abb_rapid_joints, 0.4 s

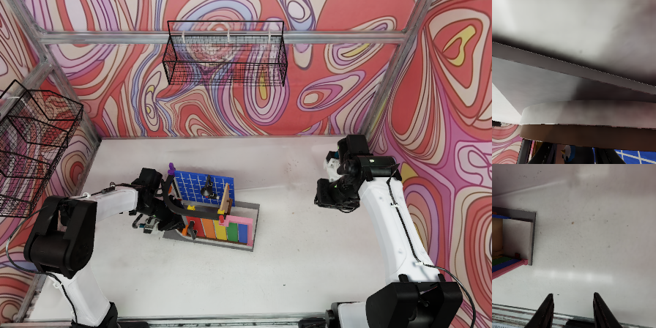R joints 1 79 81 -76 -9 4, 281 -277 220, 29 18 -94, -2 -98 -19, 35. L joints -11 106 60 -31 36 -116, 329 139 35, 7 -60 -79, 98 19 -6, 33. Camera -120 -59 872, 64 -1 -77, -1 -100 0
T_ROB_R: MoveAbsJ [1.1,79.5,81.3,-75.8,-9.2,4.3], vmax, fine, tool0;
T_ROB_R: g_MoveTo 35.5;
T_ROB_L: MoveAbsJ [-11.5,106.2,59.7,-31.0,35.5,-116.5], vmax, fine, tool0;
T_ROB_L: g_MoveTo 32.7;

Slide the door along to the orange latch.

T_ROB_R: g_MoveTo 36.4;
T_ROB_L: MoveAbsJ [-11.4,105.3,60.1,-30.7,36.2,-116.4], vmax, fine, tool0;
T_ROB_L: g_MoveTo 40.4;
